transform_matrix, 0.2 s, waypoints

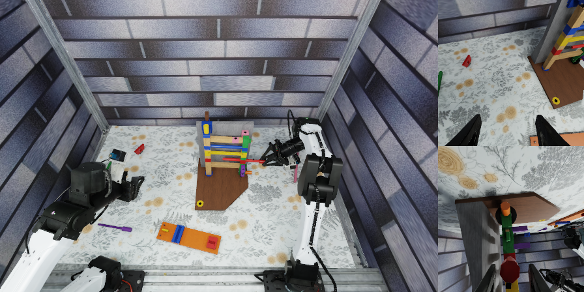R 418 -245 131, -3 74 -67, -100 3 8, 37. L 258 226 262, 79 -25 -57, -30 -95 0, 60. Camera -122 -53 875, 64 0 -77, 0 -100 0
right matrix: -0.079 -0.996 -0.032 0.418 -0.673 0.030 0.739 -0.245 -0.735 0.080 -0.673 0.131; gripper: 0.037
left matrix: 0.541 -0.302 0.785 0.258 -0.175 -0.953 -0.246 0.226 0.823 -0.004 -0.568 0.262; gripper: 0.060

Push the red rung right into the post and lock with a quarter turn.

right matrix: -0.079 -0.997 -0.024 0.421 -0.674 0.036 0.738 -0.247 -0.735 0.074 -0.674 0.126; gripper: 0.038
left matrix: 0.539 -0.302 0.786 0.258 -0.176 -0.953 -0.246 0.226 0.824 -0.006 -0.567 0.262; gripper: 0.061
